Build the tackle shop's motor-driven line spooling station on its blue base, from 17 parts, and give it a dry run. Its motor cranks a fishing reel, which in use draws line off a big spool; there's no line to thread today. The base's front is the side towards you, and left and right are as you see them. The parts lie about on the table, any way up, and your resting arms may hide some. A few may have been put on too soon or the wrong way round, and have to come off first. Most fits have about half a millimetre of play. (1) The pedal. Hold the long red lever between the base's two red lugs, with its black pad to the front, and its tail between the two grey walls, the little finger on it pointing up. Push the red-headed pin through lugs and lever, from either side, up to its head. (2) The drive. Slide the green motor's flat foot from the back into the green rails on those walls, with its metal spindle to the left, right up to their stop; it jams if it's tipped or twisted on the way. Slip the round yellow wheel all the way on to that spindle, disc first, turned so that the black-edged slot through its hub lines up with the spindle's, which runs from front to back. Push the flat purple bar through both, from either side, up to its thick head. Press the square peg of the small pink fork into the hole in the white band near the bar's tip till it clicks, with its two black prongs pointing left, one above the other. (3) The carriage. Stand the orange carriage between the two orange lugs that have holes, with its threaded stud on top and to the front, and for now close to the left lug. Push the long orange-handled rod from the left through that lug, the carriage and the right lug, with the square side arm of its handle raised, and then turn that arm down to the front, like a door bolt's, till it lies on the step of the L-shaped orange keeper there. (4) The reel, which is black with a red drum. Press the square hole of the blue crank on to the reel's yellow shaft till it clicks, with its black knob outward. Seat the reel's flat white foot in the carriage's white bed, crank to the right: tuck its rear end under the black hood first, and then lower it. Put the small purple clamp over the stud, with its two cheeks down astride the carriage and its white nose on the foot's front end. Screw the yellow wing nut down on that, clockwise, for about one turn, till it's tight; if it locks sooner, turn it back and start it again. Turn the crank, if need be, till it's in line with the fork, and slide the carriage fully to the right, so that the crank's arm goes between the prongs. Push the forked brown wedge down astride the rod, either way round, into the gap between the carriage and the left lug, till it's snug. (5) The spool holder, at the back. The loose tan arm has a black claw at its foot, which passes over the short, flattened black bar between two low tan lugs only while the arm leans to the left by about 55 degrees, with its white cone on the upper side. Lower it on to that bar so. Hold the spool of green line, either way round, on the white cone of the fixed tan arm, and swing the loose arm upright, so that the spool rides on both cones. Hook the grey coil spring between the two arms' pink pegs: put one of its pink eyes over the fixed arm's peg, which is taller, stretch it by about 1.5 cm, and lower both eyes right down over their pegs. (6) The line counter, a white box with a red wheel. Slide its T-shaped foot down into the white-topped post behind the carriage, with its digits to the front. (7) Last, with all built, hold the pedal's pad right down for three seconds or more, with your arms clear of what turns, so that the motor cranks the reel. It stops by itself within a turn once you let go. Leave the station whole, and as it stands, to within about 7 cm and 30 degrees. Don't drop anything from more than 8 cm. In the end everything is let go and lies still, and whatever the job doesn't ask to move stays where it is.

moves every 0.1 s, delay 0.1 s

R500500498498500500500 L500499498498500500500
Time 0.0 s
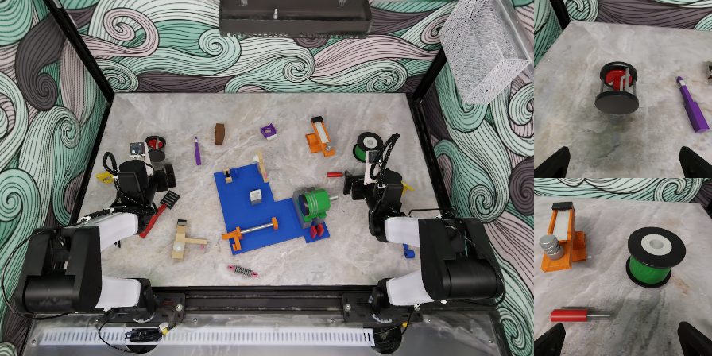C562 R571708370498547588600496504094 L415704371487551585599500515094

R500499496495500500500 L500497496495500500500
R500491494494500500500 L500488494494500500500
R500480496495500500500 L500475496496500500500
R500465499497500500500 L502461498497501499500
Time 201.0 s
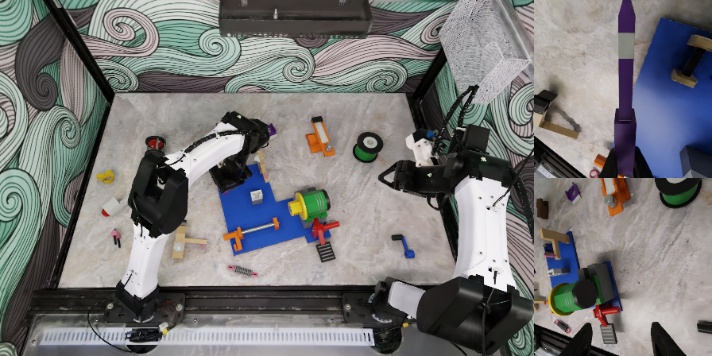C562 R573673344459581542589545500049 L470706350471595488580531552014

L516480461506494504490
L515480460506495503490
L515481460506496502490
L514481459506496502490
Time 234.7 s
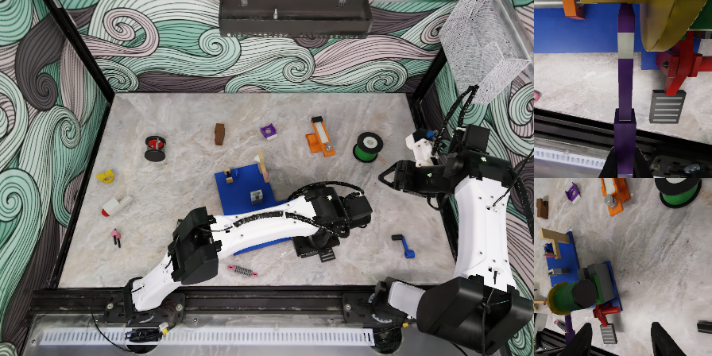C562 R573673344459581542589545500049 L526700307499600499597501526013

L497497494504499501490
L498496494503500501490
L498496494
L498496494
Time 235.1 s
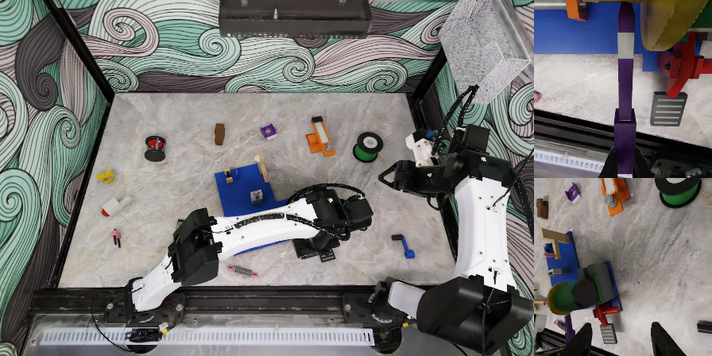C562 R573673344459581542589545500049 L526700307498600501596501527014

L498496494
L498496494
L498496494
L499495495
L499494495
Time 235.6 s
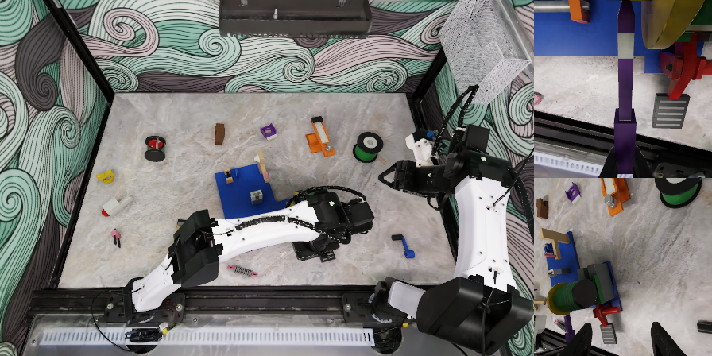C562 R573673344459581542589545500049 L525701307496600504596502527013

L500494496
L500495496
L501497497
L501501497
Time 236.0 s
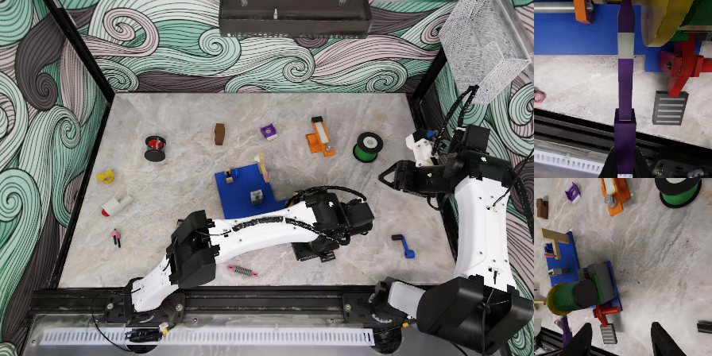C562 R573673344459581542589545500049 L525699306497600505596501527014

L502502497
L502502497
L502502497
L502502497
L502502497
L502502497
L502502498
L502502498
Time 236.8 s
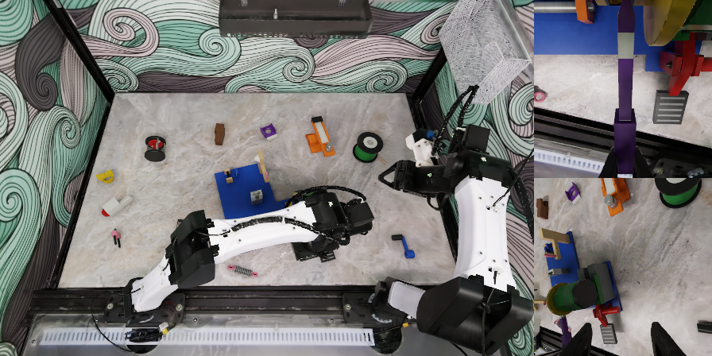C562 R573673344459581542589545500049 L525699306497600504596501527013

L502502499
L501502500
L501502500
L501502500
